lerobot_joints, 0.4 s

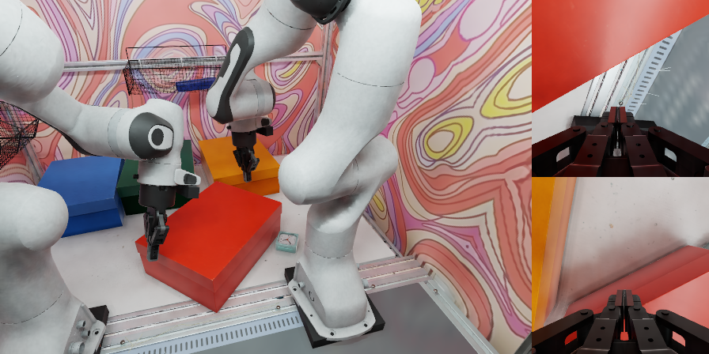R joints 12 -10 8 -154 4 136 40, 349 -181 156, -13 -1 -99, -93 -34 13, 1. L joints -19 -32 -44 -165 -35 109 -6, 69 90 159, -41 22 -88, -88 -36 32, 1. Camera -460 -37 644, 83 -21 -52, -25 -97 0
{"right_j1.pos": 11.6, "right_j2.pos": -10.5, "right_j3.pos": 7.6, "right_j4.pos": -154.4, "right_j5.pos": 4.5, "right_j6.pos": 136.4, "right_j7.pos": 40.4, "right_grip.pos": 1, "left_j1.pos": -18.9, "left_j2.pos": -31.6, "left_j3.pos": -44.2, "left_j4.pos": -165.4, "left_j5.pos": -35.2, "left_j6.pos": 109.0, "left_j7.pos": -5.9, "left_grip.pos": 2}

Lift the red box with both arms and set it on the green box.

{"right_j1.pos": 11.5, "right_j2.pos": -9.4, "right_j3.pos": 7.6, "right_j4.pos": -154.8, "right_j5.pos": 4.3, "right_j6.pos": 137.9, "right_j7.pos": 40.4, "right_grip.pos": 0, "left_j1.pos": -18.7, "left_j2.pos": -29.9, "left_j3.pos": -44.9, "left_j4.pos": -165.9, "left_j5.pos": -35.3, "left_j6.pos": 111.3, "left_j7.pos": -5.8, "left_grip.pos": 0}
